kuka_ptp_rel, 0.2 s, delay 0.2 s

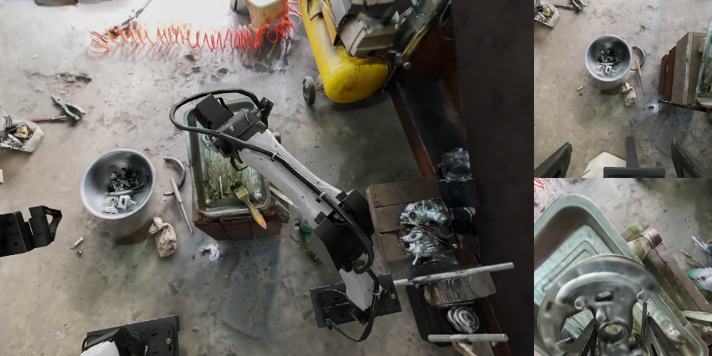R joints 33 125 118 -67 21 74, 440 -71 472, 41 -15 -90, -65 -74 -17, 42. L joints 13 77 99 -85 6 12, 275 338 643, 48 1 -88, 0 -100 -1, 92. Camera 109 -66 1156, 31 -6 -95, -18 -98 0

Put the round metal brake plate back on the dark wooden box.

R: PTP_REL {A1 -2.88, A2 -4.18, A3 -7.69, A4 3.37, A5 -0.82, A6 -1.39}
R: GRIP(0.0)
